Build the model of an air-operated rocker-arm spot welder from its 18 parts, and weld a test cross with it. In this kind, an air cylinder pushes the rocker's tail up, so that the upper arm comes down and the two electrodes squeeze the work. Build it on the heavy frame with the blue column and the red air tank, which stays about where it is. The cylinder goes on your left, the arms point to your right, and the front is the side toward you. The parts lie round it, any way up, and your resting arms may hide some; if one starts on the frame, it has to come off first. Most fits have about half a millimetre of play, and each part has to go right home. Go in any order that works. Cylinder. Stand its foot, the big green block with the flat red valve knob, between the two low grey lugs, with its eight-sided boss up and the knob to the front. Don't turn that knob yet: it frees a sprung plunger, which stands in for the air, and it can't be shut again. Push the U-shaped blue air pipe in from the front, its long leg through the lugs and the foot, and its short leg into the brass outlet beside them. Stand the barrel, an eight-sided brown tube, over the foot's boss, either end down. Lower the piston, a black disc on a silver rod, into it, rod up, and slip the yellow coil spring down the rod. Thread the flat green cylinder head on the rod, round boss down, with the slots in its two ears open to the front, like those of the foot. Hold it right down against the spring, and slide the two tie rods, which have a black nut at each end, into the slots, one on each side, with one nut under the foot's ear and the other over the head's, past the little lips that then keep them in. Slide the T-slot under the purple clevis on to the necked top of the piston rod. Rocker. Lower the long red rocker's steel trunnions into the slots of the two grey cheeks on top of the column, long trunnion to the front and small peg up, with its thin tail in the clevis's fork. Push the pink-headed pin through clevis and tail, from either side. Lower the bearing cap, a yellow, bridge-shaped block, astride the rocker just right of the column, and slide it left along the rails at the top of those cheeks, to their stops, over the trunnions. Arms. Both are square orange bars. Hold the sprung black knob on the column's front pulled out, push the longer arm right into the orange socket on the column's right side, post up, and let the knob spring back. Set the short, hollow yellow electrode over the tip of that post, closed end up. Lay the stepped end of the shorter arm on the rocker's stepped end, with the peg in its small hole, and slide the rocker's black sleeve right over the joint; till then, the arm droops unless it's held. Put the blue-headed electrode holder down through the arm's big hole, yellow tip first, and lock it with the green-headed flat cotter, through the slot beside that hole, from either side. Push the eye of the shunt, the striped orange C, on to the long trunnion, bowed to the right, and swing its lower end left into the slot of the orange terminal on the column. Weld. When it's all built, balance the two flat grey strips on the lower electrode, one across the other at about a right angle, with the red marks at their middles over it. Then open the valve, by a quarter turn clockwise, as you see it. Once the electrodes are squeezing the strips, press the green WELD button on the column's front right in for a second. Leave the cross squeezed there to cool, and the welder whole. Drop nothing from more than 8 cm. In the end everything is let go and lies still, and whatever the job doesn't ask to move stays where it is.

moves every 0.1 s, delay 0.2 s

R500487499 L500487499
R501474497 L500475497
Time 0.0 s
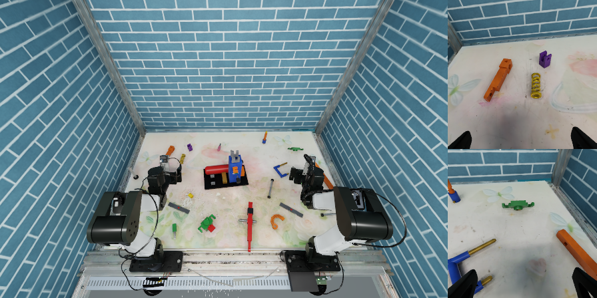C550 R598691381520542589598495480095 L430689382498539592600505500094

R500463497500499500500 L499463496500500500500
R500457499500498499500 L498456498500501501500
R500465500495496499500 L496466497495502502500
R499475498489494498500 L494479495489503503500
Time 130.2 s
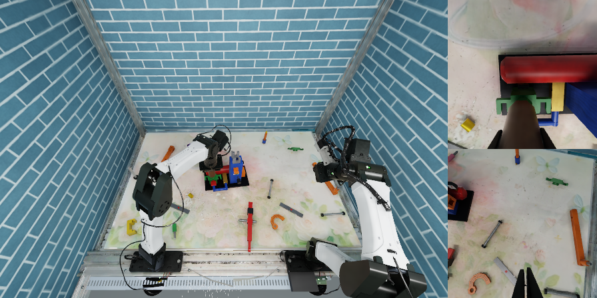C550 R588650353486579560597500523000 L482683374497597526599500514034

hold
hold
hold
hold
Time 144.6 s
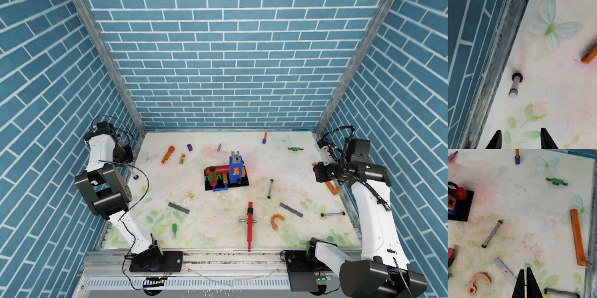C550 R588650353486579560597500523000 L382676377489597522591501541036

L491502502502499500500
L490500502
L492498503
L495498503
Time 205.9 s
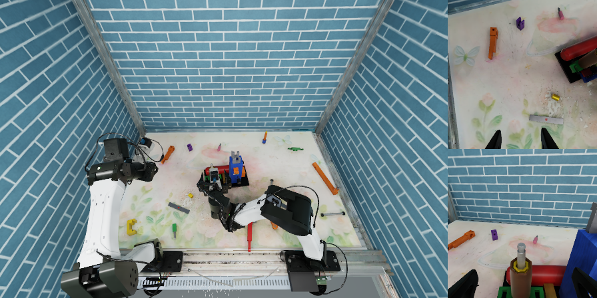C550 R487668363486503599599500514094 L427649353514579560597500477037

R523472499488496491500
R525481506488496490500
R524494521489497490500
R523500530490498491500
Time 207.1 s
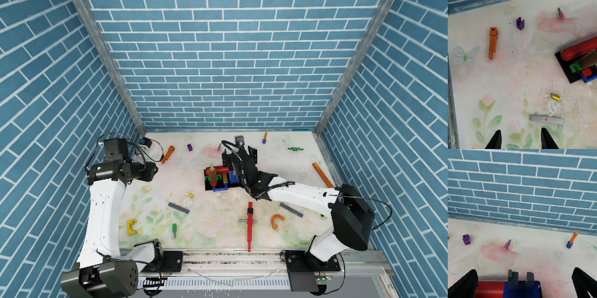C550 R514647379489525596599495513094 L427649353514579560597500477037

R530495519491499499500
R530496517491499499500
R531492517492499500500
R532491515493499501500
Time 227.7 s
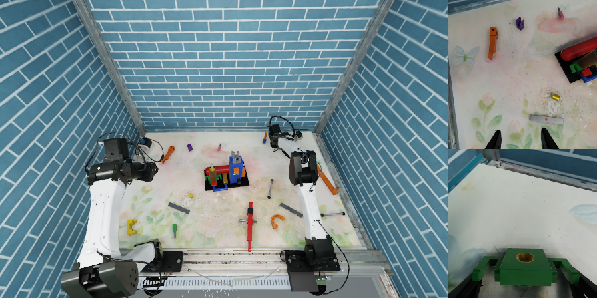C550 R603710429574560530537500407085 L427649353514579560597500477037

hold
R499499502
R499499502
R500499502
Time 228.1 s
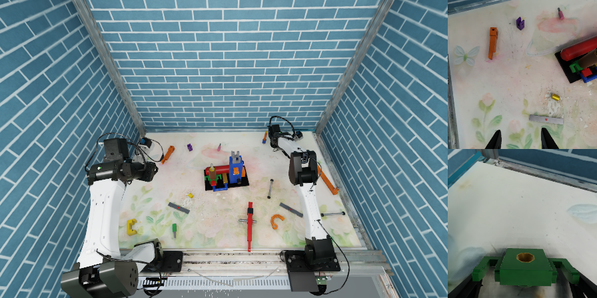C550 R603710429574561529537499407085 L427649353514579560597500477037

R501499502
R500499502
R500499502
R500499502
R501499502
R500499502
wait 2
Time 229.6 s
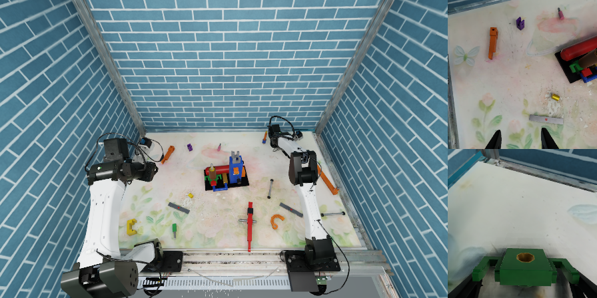C550 R603710429574561529538498408085 L427649353514579560597500477037

R485437505507491497490
R481430505508490497490
R484441505507492497490
R485444504508492497490
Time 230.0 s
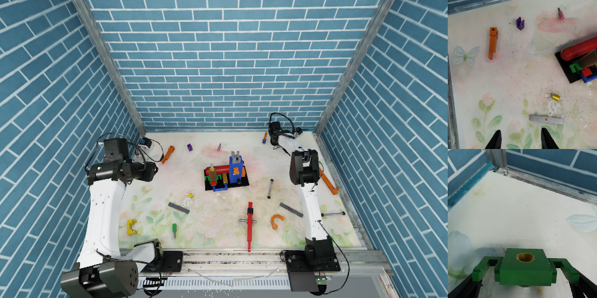C550 R601702430573560534543498410085 L427649353514579560597500477037

R486449498506491496490
R485445493505491495490
R482435494508490495490
R481430493510490495490
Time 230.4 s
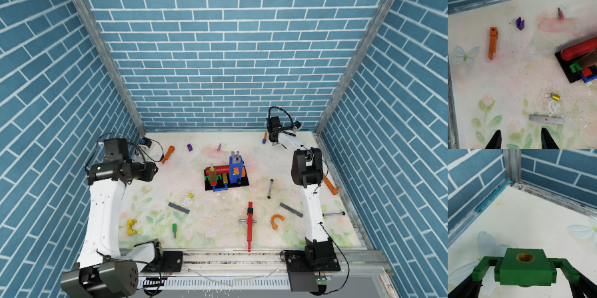C550 R596691430571557542551500414085 L427649353514579560597500477037

R482432490509490495490
R484435488509490494490
R486438485509491494490
R486440483509491494490
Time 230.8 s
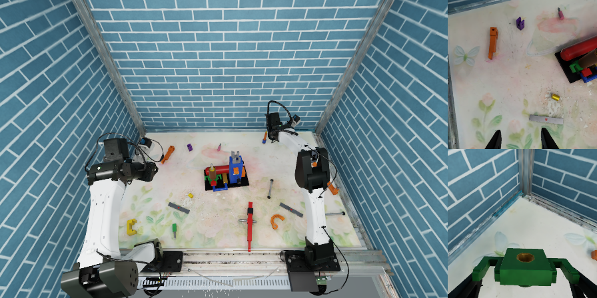C550 R589674428567552553561503421085 L427649353514579560597500477037

R487439481510491494490
R487438479511491493490
R488439477511492493490
R487440475511492493490
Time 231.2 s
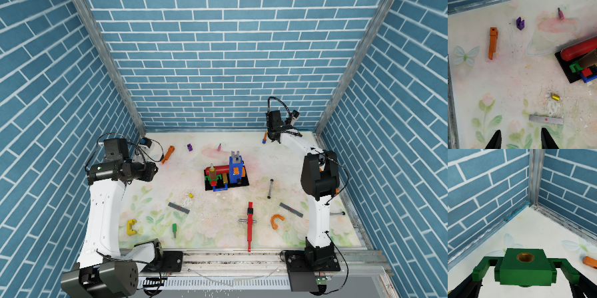C550 R585664423564547561568502427085 L427649353514579560597500477037

R486443473512492493490
R486447471512492493490
R478458473511492493490
R470467476510491493490
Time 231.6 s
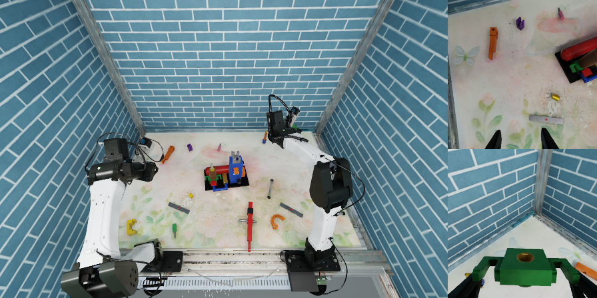C550 R579650414559539571576502436085 L427649353514579560597500477037

R466476479509491493490
R465483478508490493490
R467484477509490494490
R468483476509491494490
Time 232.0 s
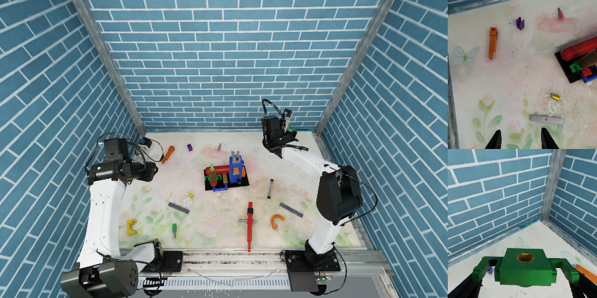C550 R569647408553533578583498444085 L427649353514579560597500477037

R468481474510491495490
R469481472510491496490
R472483471510491496490
R474484469510491497490
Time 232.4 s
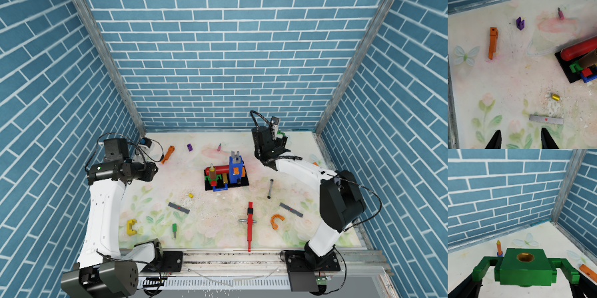C550 R556649401545527585589492455085 L427649353514579560597500477037

R474485468510491497490
R476486468509492497490
R478486466509491498490
R480488464509491498490
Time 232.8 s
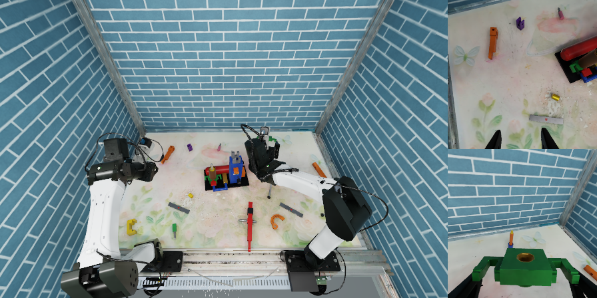C550 R546651392536522591593487467085 L427649353514579560597500477037

R486488469509493499490
R487488468509493499490
R487489466509492499490
R490490468508493500490
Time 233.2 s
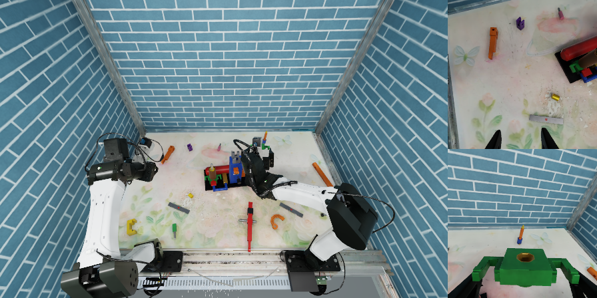C550 R538653381526517595596482477085 L427649353514579560597500477037

R490489466509492501490 L507501501499506499519
R490490465509491502490 L515502502499511498519
R491492466508491502490 L518503502498513498510
R487492472507489504490 L528503505498518496500
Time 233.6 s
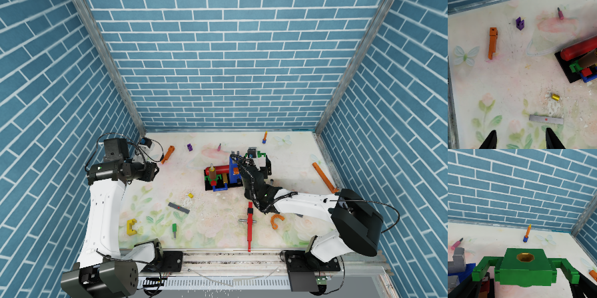C550 R532654371517513598596477486085 L427650353515579559597500476050

R484492478507489505490 L535503507497523495500
R480495478506487506490 L541504509497526494500
R476496478506485506490 L543505508497527494500
R468499481505483507490 L540504504498525494500
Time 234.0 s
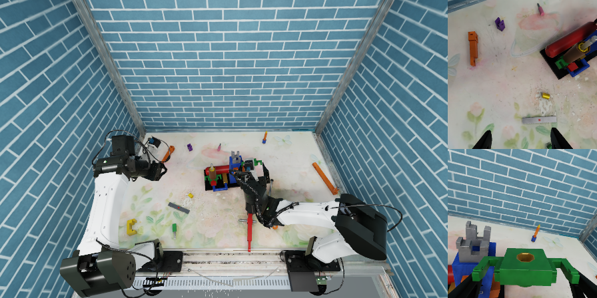C550 R527656361505508600597476497085 L436652356529581551590495456055

R461502485504481507490 L536502502498522494500
R455505487504480507490 L533501501498520493500
R467502490503484506490 L523499499499514495500
R466501488504484507490 L524500498499514494500
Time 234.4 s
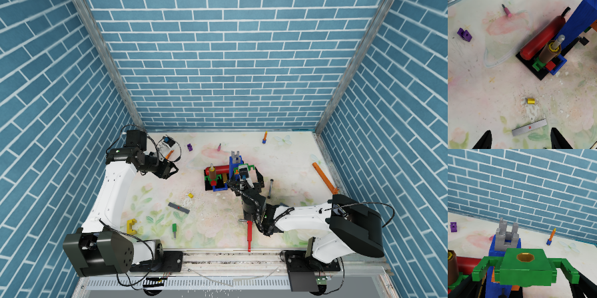C550 R518658357492506599597479509085 L446655359542581542579490440055

R463500486504484507490 L527500497498516494500
R458504484504482506490 L531502498497518493500
R454504489504483505490 L533503498497519493500
R452499497504485505490 L534503495497519492500
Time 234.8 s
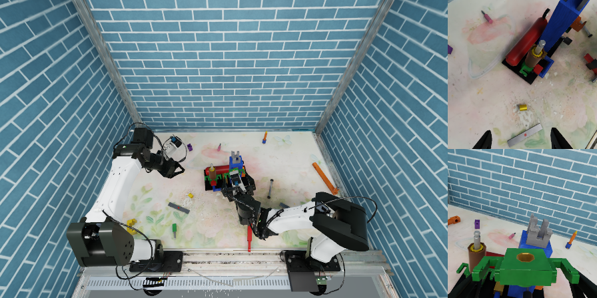C550 R508663354479506598595479522085 L453656359550579535570487429055

R452495501505487506490 L534501494497518492500
R456497506504490505490 L533501494497518492500
R463500509503493505490 L531501493497517492500
R469500510503495504490 L527501492497515492500
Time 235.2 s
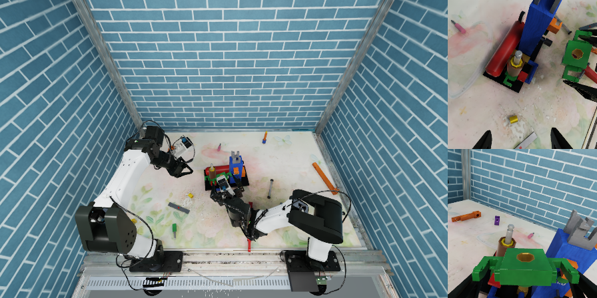C550 R494670354467506594591477533085 L463658360560577522554481418055

R475499510502496504490 L524500492497513493500
R483494506503497505490 L517498493497510494500
R489490504503497505490 L516499494497509495500
R494488502503497505490 L516500494497508495500
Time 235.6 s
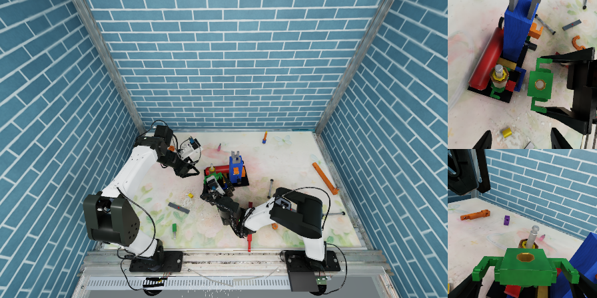C550 R486674356465507593590475536085 L469660360565575514544478413055

R496487502502497506490 L516502493496507496500
R496486501502498506490 L515501494496506496500
R496486501502498506490 L513501496496506496500
R496487501502498506490 L513500496497506496500
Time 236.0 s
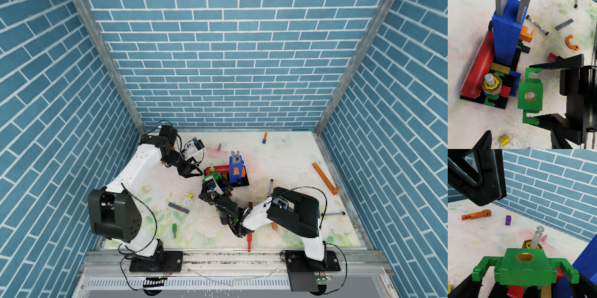C550 R485675357465507593590475536085 L473661359566574509538477410055

R498490501502498504490 L513501496497506496500
R499493500501499503490 L512500495496505496500
R500496500 L509498496497504496500
R500498499 L507497496497503497500
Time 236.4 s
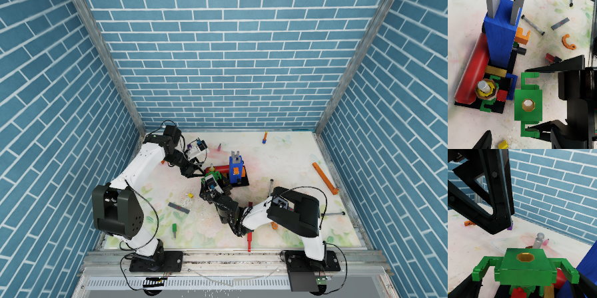C550 R484673357463504593590478537085 L475662359567574505534475409055

L505497495498503497500
L505497495497502497500
L505498494497502497500
L505498494497502497500
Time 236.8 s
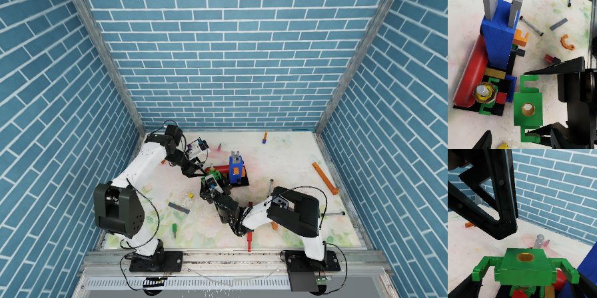C550 R484672357463503593590479537085 L476662360568573505533475409055

L504498495497502497500
L503499496498501498500
L501499498
hold
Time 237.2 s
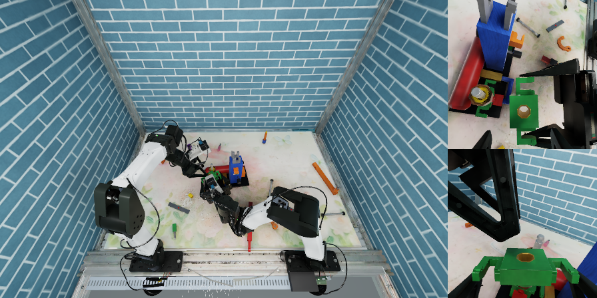C550 R484672357463503593590479537085 L477662359569572502531473409055

hold
hold
hold
hold
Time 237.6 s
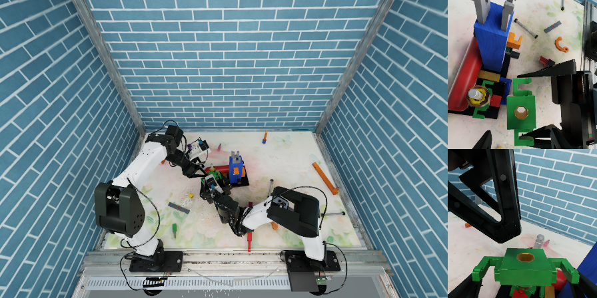C550 R484672357462503593590479537085 L478662358570572502531472409055

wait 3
L503504500
L507508500
L511511500500500501500
L512514500
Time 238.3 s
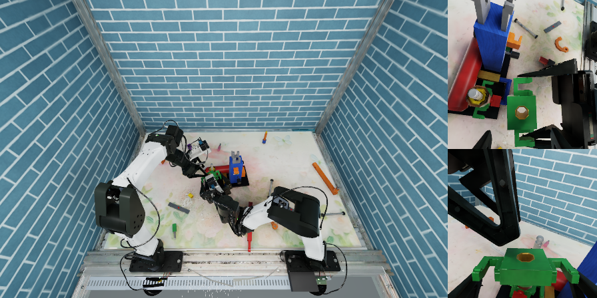C550 R484672357462503593590479537085 L478662358570571502530472409055

L511515502
L509517503
L507517503499498502500
L506516504499498502500
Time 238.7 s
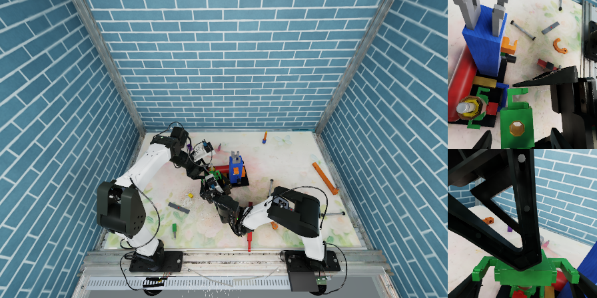C550 R484672357462503593590479537085 L482664358571571500528472408055

L505516504499498503500
L504516504499497503500
L504517503499497503500
L504517503499497503500
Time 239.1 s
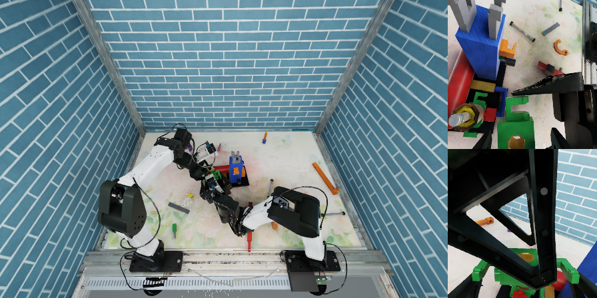C550 R484672357462503593590479537085 L485666358571570500528472408055

L502515504500498503500
L499512504500498503500
L497511504500498503500
L497511503499497503500
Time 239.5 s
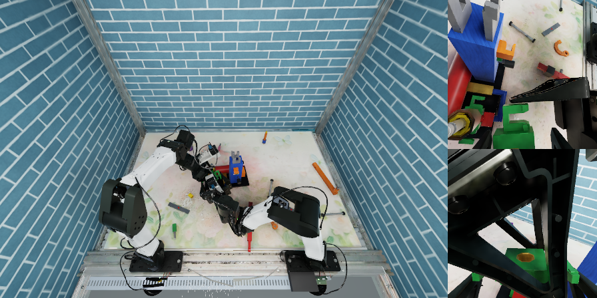C550 R484672357462503593590479537085 L487667358571570500528472408055

L497511502499497503500
L497511502499497504500
L497508502499498503500
L498505502
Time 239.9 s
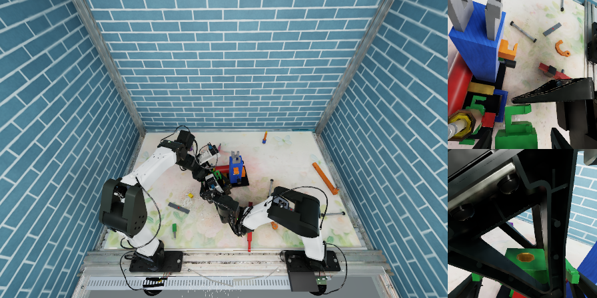C550 R484672357462503593590479537085 L487669358571571501529472409055

L499503501
hold
hold
L500500499500500500460
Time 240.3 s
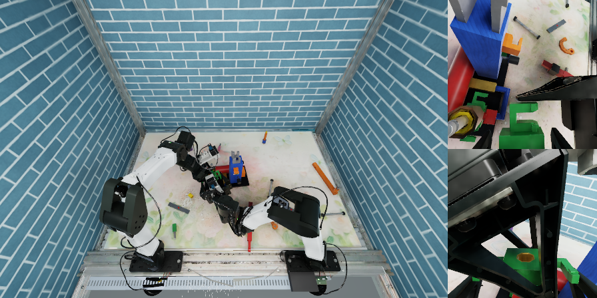C550 R484672357462503593590479537085 L486670358569572501531472409055

L500500499500500500460
L500500499500500500463
L500500500500500500465
L500500500500500500465
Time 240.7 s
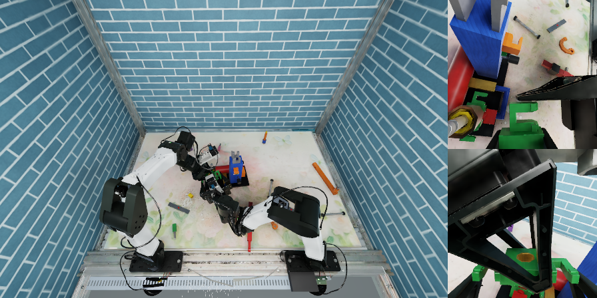C550 R484672357462503593590479537085 L486670358569572501531472409036

L500499500500500500465
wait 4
R500500500500500500514
R500500500500500500510
R500500500500500500509
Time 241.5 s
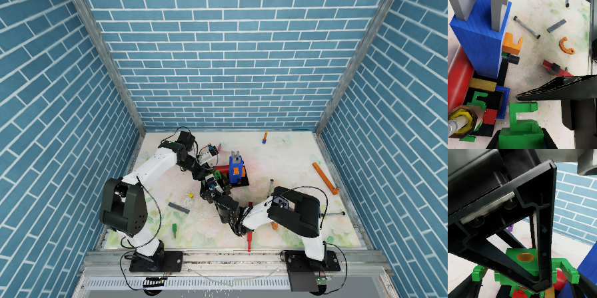C550 R484672357462503593590479537085 L486670358569572501531472409036

hold
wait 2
R502499492
R505499484
R505499486
